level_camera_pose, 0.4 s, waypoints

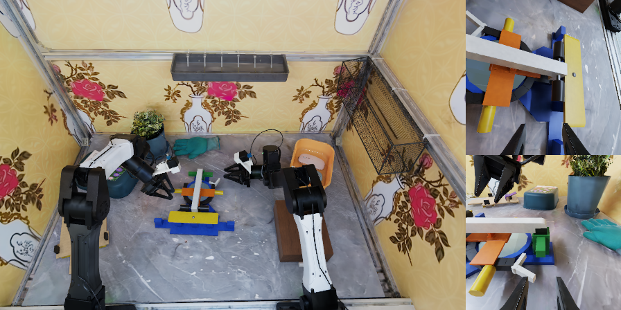R -10 840 617, -99 14 5, 5 -1 100, 28. L -209 798 497, 68 67 -28, 2 -41 -91, 37. Camera 902, 1 76 65, 100 -1 0
R498710404401514505505499600028 L448699374568567472502459409037

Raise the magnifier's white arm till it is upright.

R497710404 L449699371569563465497454411036
